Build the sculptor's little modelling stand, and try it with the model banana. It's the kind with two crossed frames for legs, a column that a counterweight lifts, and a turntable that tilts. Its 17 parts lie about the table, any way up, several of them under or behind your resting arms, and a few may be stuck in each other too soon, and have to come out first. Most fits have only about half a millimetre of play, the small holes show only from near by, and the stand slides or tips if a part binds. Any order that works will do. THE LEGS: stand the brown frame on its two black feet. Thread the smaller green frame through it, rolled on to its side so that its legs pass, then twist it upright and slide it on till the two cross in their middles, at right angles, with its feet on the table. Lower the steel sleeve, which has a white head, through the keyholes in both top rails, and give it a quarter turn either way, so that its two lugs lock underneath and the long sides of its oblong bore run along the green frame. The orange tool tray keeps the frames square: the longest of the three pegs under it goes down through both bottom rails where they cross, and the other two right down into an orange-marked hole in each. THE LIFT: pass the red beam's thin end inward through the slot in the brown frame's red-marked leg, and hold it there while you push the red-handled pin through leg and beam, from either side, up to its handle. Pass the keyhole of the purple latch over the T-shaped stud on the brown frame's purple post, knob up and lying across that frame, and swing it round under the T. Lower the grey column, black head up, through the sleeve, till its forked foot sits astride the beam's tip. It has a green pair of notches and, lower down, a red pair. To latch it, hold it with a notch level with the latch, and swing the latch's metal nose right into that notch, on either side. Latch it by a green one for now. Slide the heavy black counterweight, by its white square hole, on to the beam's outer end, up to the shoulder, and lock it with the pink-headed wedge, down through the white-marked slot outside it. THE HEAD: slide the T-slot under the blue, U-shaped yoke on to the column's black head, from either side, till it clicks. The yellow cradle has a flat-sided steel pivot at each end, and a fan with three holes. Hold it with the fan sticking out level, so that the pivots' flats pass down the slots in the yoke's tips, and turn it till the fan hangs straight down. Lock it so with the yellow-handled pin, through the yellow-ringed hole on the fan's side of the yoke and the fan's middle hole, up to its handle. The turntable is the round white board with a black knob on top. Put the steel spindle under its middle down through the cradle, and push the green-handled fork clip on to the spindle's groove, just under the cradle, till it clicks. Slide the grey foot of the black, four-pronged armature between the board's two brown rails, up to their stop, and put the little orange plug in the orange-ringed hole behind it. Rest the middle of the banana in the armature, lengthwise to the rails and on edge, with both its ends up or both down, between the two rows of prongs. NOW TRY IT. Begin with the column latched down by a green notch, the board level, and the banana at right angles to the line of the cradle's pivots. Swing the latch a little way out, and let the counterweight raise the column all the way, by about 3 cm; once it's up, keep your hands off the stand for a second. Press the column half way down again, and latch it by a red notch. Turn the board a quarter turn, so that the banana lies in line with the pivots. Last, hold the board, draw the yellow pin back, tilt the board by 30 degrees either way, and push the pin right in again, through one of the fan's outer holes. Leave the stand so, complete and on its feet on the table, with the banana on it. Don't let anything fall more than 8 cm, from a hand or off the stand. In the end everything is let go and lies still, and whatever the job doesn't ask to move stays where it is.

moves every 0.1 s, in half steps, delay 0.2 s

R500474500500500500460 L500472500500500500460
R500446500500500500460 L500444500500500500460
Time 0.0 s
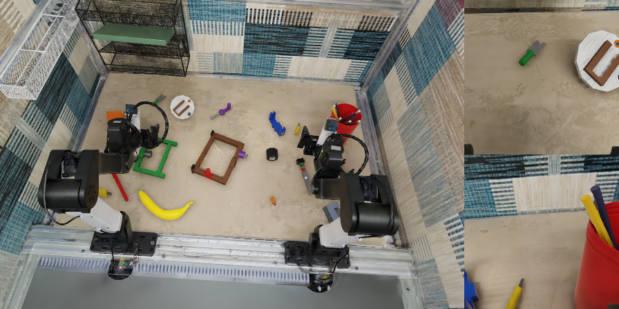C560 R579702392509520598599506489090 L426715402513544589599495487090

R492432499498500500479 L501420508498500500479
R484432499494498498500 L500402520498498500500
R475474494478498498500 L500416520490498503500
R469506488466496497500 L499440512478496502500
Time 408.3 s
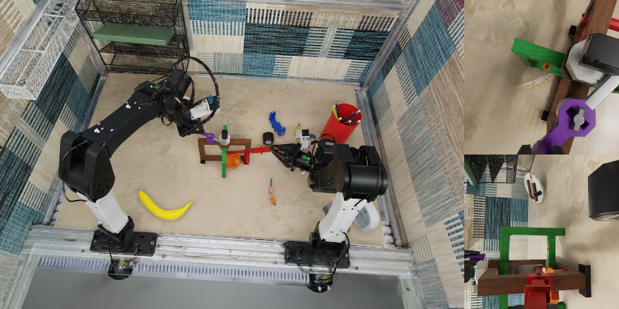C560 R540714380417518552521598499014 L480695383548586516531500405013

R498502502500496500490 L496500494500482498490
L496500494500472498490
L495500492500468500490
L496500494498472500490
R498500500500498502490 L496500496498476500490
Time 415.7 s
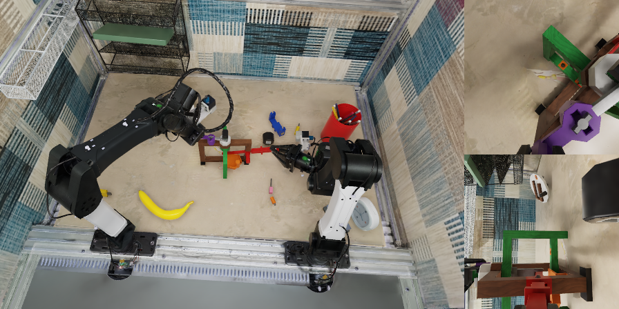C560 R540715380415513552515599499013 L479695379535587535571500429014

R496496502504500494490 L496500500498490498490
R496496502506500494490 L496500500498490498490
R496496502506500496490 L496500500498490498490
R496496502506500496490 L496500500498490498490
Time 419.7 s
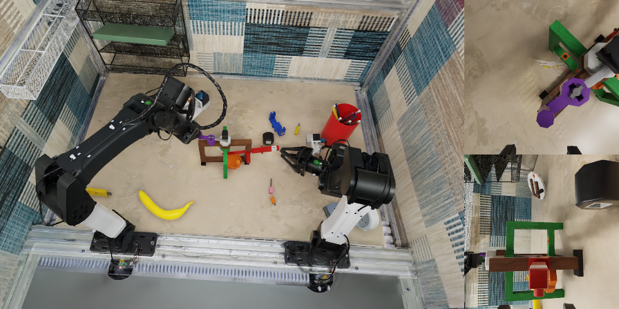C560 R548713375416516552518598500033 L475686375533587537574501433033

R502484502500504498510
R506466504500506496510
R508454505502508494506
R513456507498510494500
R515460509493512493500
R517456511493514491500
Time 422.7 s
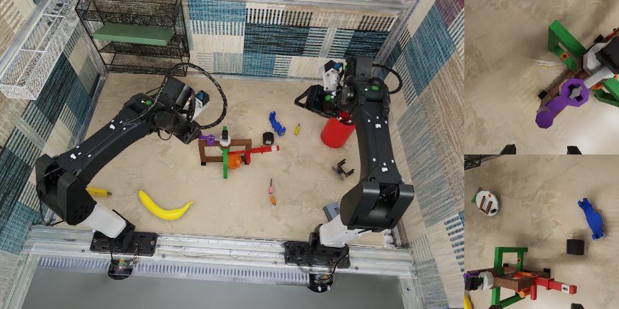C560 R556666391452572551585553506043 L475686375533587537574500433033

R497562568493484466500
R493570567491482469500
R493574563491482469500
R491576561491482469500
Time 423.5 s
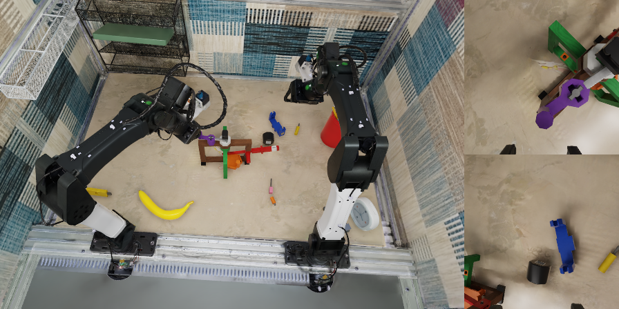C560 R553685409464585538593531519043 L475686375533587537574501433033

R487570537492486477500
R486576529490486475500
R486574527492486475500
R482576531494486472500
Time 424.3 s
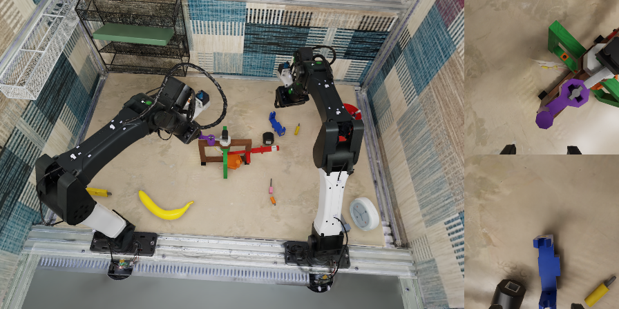C560 R549704419477593528594514533043 L475686375533587537574501433033

R491546509495492482500
R490544505493494485500
R492542505493494485500
R492540505495496486500
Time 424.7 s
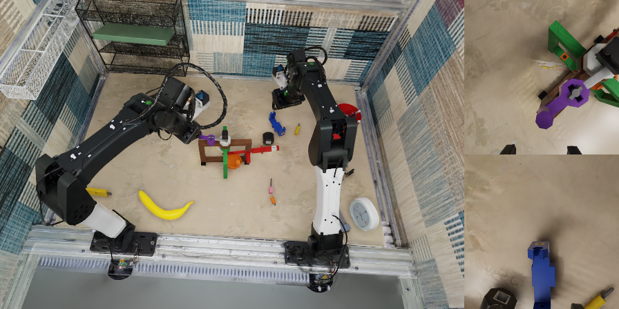C560 R548708421481595527593508537043 L475686375533587537574501433033

R490540503495496486500
R490540503493496487500
R492540505493496489500
R494538502493498491500
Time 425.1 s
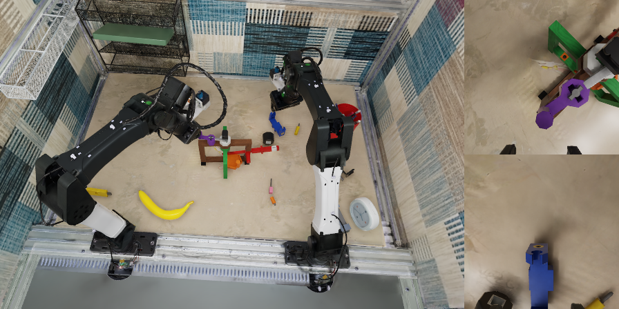C560 R547711421484595526592504539043 L475686375533587537574501433033

R496530500495498492500
R496522498495500492500
R496522498495500492500
R494522498495500492500
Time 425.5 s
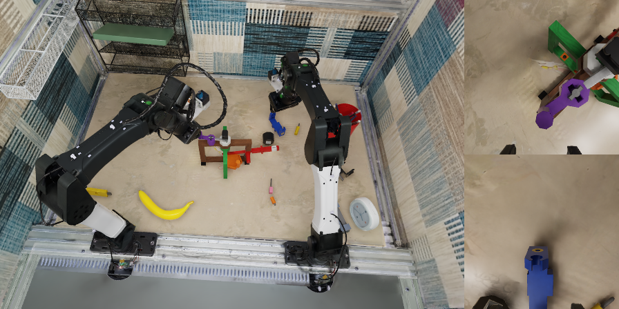C560 R547713422486596525591503540043 L475686375533587537574501433033

R494520498496500494500
R496516498
R502506500
R502498502
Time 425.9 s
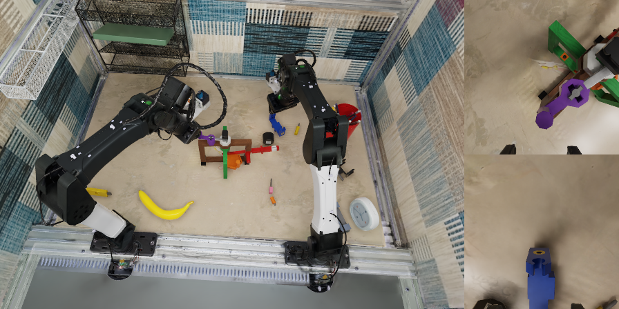C560 R546715421488597523591501541043 L475686375533587537574501433033

R502496502
hold
hold
hold
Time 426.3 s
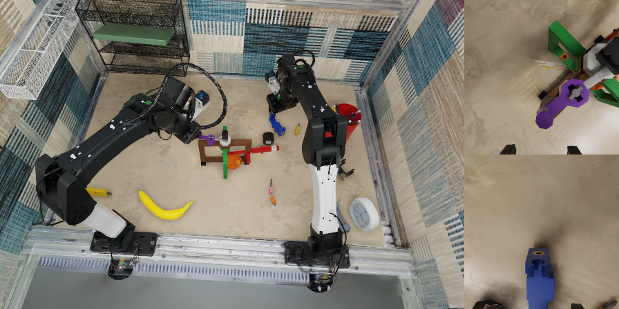C560 R546716421489597523591500541043 L475686375533587537574501433033

R498526504
R497546510
R495552510
R495558510
R493550511500502502500
R493542513
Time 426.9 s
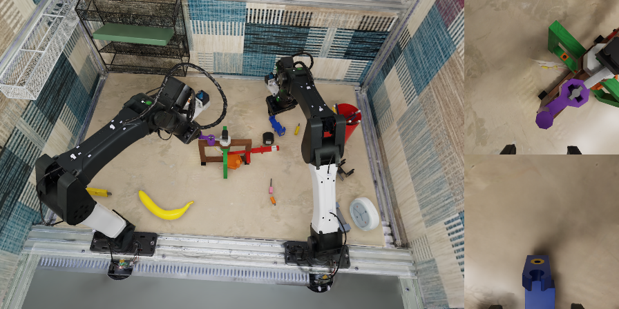C560 R546720422489597522591501541043 L475686375533587537574501433033

R493536513
R493532509
R493530507
R492528505
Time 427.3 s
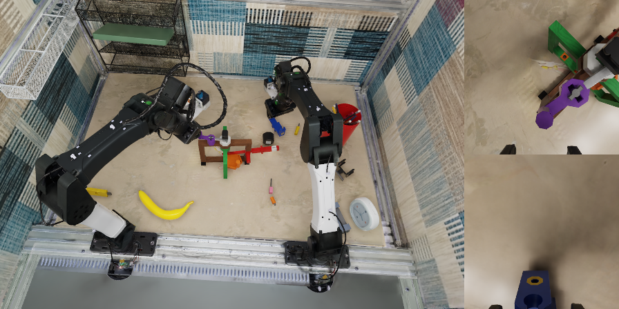C560 R546725424489597523592501540043 L475686375533587537574501433033

R492530505
R492530503
R492528501
R494522498
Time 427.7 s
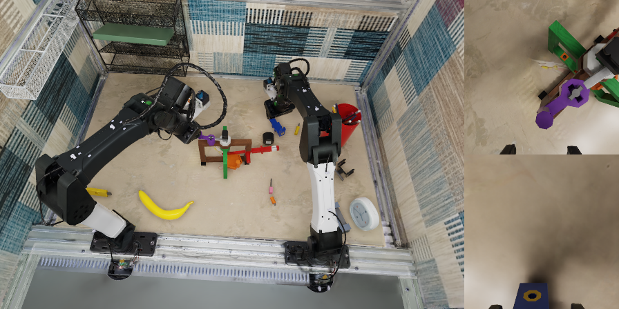C560 R545728425489597523592501539043 L475686375533587537574501433033

R494518498
R494514498
R494514498
R494514496
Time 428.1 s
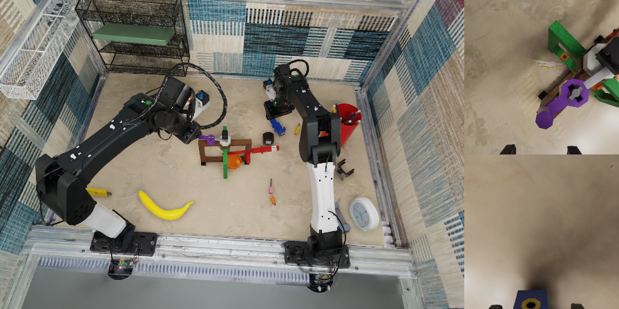C560 R545729425489597524592501539043 L475686375533587537574501433033

R494514496
R494512496
R494508498
R496504500
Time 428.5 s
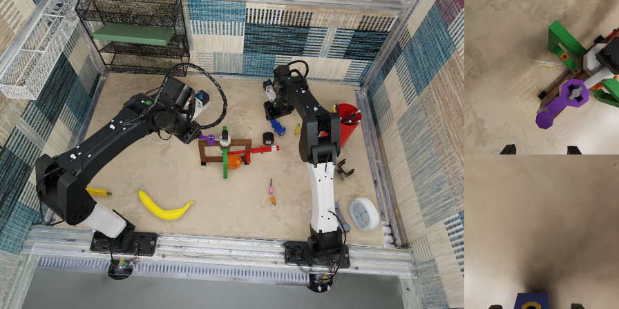C560 R545731425489597523592501539043 L475686375533587537574501433033

hold
hold
R500500498500500500460
R500500498500500500460
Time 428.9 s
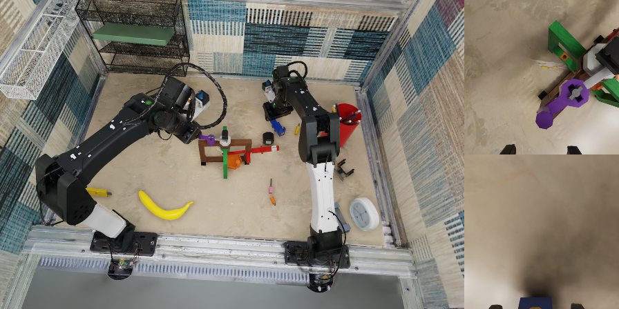C560 R545731425489597523592501540043 L475686375533587537574501433033

R500498500500500500478
R500498498500500500479
R500498498500500500479
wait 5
R500474498
R500450498
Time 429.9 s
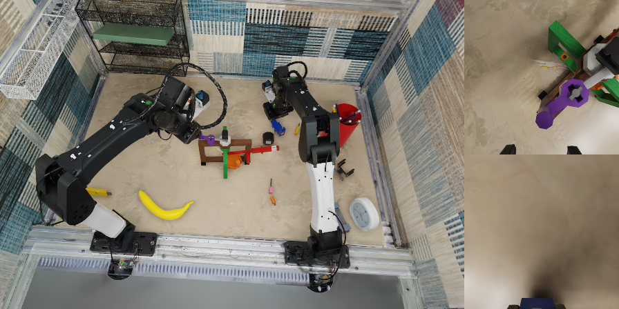C560 R545732425489597523592501540022 L475686375533587537574501433033

R506422506500506504490
R511396517507512507490
R514404521507514507490
R517412507503520510490
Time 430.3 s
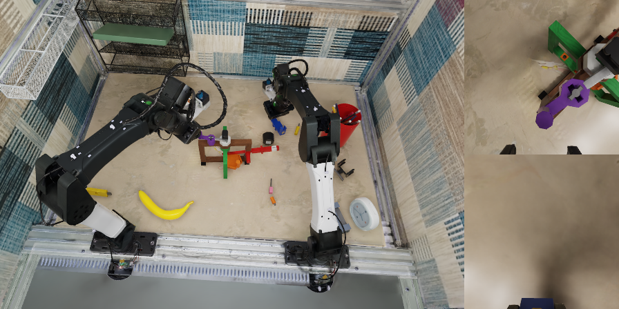C560 R544726425489597523592501539022 L475686375533587537574501433033

R516412497501526514490
R517416493499530516490
R515404487500536520490
R511386485504540524490
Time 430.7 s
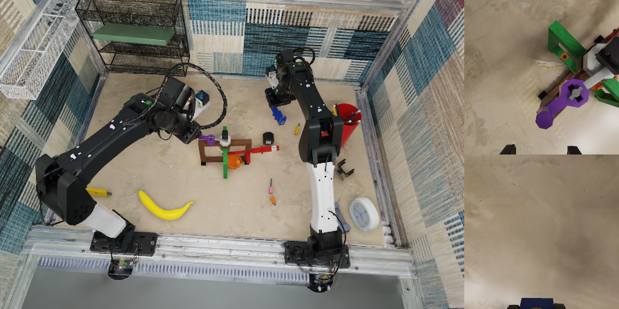C560 R544714427486595527595505532022 L475686375533587537574501433033

R509402487504534520490
R505394482506536522490
R500382480508540523490
R496378474506546528490
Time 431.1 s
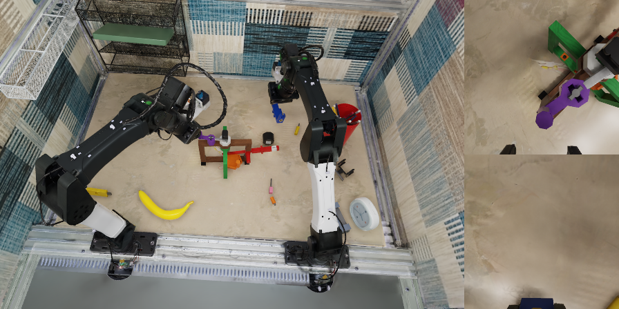C560 R544707425483595526598514516022 L475686375533587537574501433033

R490378473506548530490
R486390473503548532490
R484400473501548532490
R480414474499546534490
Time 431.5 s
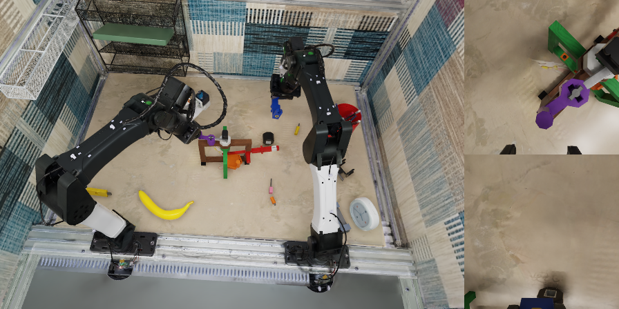C560 R543695422478593530597525495022 L475686375533587537574501433033

R476420476497546534490
R472428478497546534490
R471434484497546532490
R469448488493544533490 L507492507504506502500
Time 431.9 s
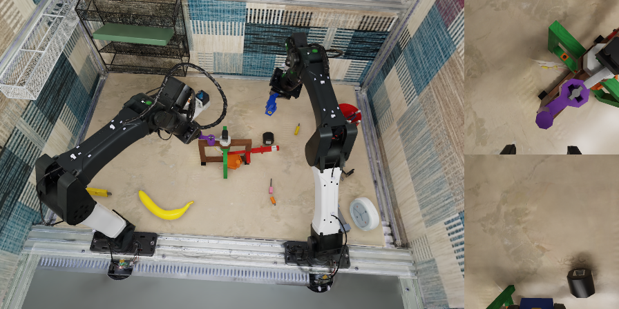C560 R540688419472591531588537471022 L475686375533587537574501433033

R466452497495544535490 L513484513506510502500
R466464503493544535490 L527476536514522503500
R464472507493544533490 L538470551520530504500
R459478515493542533490 L549478564525538506500
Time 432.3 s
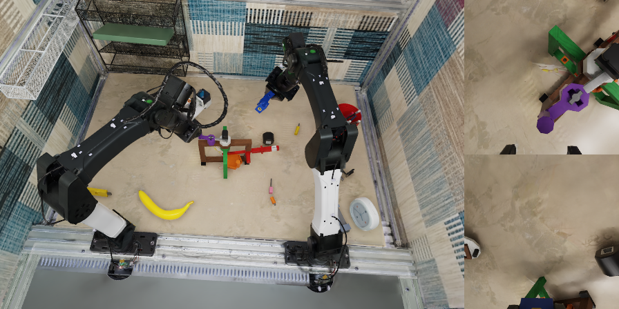C560 R535688416466590529574544449022 L476685377534586538573502431033

R458486521493540533490 L556486570527542506500
R468480521498530524490 L540492553522534504500
R468500527494528523490 L541498555522532504500
R465520533492528523490 L541502563524532504500
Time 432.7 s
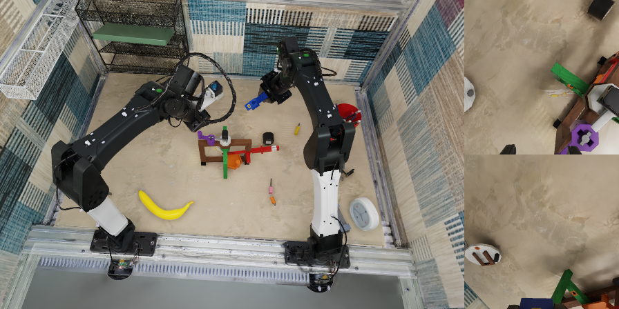C560 R530691417461588528556547432022 L484682386538583541560512421033

R467530533490524521490 L539500563524528502500
R467554533487524519490 L539512565522528502500
R465562535485522517490 L537518563522528504500
R465562537487522517490 L539516567524528502500
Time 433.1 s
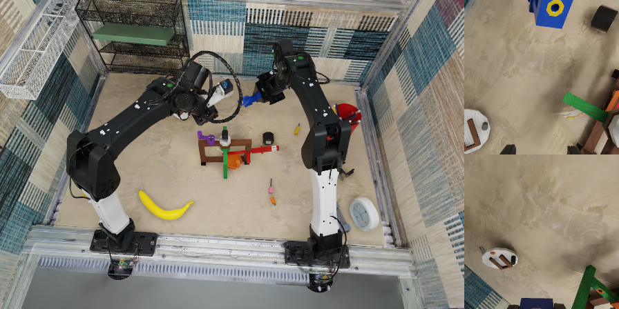C560 R525695419456585528542547422022 L489685395541581542548521415033

R473542534493516515490 L530510552520522500500
R476530530497512512490 L526510544518520501500
R482520528499510510490 L523506540516518499500
R482524526501508508490 L523508540516516499500
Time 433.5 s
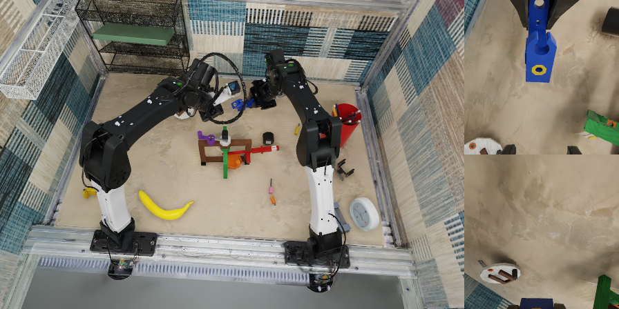C560 R521706422453585524531541414022 L494690402543579544536529412033

R484528521498506506490 L519512537512514499500
R485522519500506506490 L516512529510510499500
R487516517500504506490 L514506527510510499500
R491512517500504506490 L512502523508508497500
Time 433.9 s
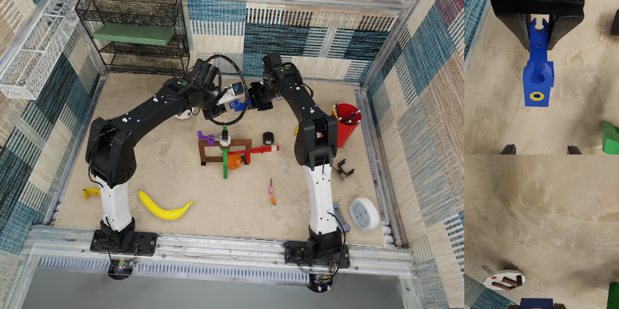C560 R519711424452584523526539412022 L497693407545577545530534411033

R491512517 L512502523508508497500
R491514517 L510504523508506497500
R491514517500502504490 L510506523506506498500
R491508515 L507502517506506498500
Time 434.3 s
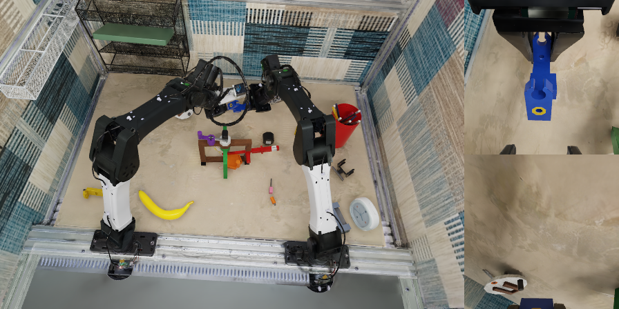C560 R518714425451584523524538411022 L499694409546576546526537411033

R493502513 L505500514504504498500
R495492512 L503496510
R495484514508500501490 L501496508
R495484514508500501490 L501496508
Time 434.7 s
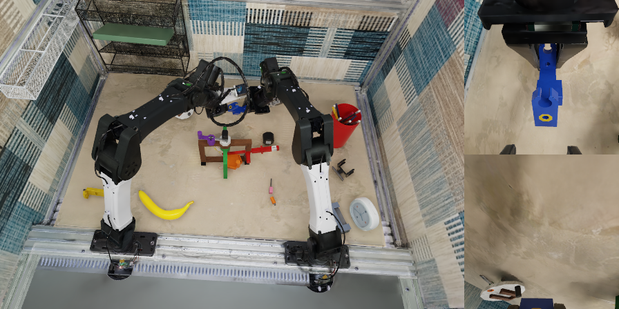C560 R518718425451584521523536410022 L500695411547575546524539411033

R495484512506500502490 L501496508
R497484510506500502490 L503498508
R499486510 L502500506
R500492506
